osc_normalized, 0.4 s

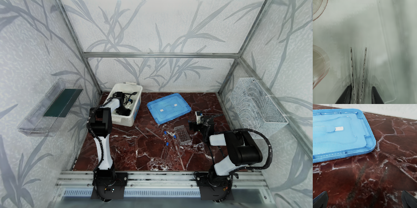R 381 -260 64, 86 16 -48, 21 -98 5, 95. L 452 276 24, 20 -12 -97, -44 -90 3, 26. Camera -144 33 884, 64 0 -77, 0 -100 0

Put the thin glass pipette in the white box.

[0.000, 0.000, 0.000, 0.000, 0.000, 0.000, -1.00, -0.014, 0.015, 0.233, -0.015, -0.011, 0.003, 0.45]
